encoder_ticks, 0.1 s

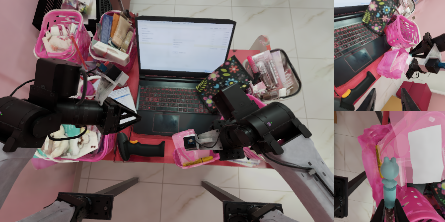R joints 31 92 89 -85 -12 -67, 226 -133 192, -8 19 -98, 99 15 -6, 15. L joints -18 85 88 -64 43 -3, 282 95 286, 13 -76 -64, -50 -60 62, 38. Camera 170 -7 735, 28 3 -96, 4 -100 -2
2398,3095,3057,1080,1912,1280,15,1843,3013,3051,1319,2540,2012,38

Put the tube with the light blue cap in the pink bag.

2434,3092,3032,1097,1910,1255,11,1843,3013,3051,1319,2540,2012,38
